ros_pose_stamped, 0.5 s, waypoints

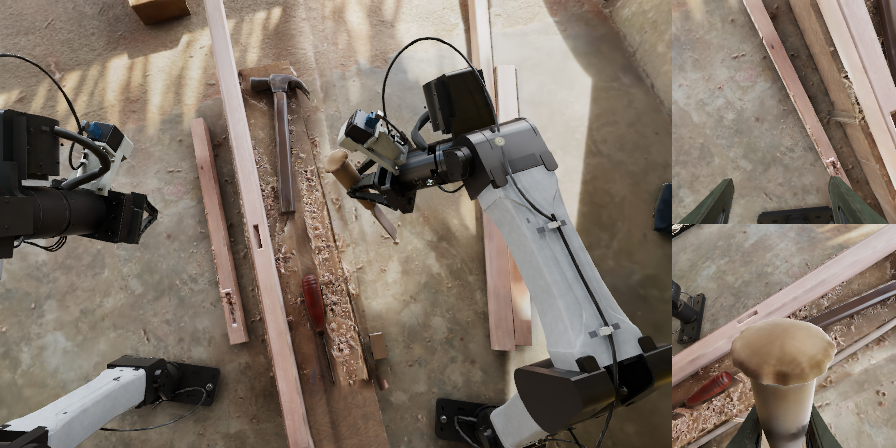R 356 -13 244, -6 77 -63, 97 -12 -23, 30. L 271 322 253, 32 -3 -95, -9 -100 0, 69. Camera 148 -13 771, 26 5 -96, 12 -99 -1
right_pose: {position: {x: 0.3563, y: -0.0126, z: 0.2441}, orientation: {x: -0.708, y: -0.561, z: -0.241, w: 0.354}}
right_gripper: {position: 0.0304}
left_pose: {position: {x: 0.2710, y: 0.3217, z: 0.2535}, orientation: {x: 0.986, y: -0.043, z: 0.162, w: 0.007}}
left_gripper: {position: 0.0692}

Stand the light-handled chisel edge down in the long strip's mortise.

right_pose: {position: {x: 0.3170, y: 0.0572, z: 0.3173}, orientation: {x: -0.559, y: -0.591, z: -0.331, w: 0.478}}
right_gripper: {position: 0.0000}
left_pose: {position: {x: 0.2709, y: 0.3217, z: 0.2536}, orientation: {x: 0.986, y: -0.043, z: 0.162, w: 0.007}}
left_gripper: {position: 0.0703}
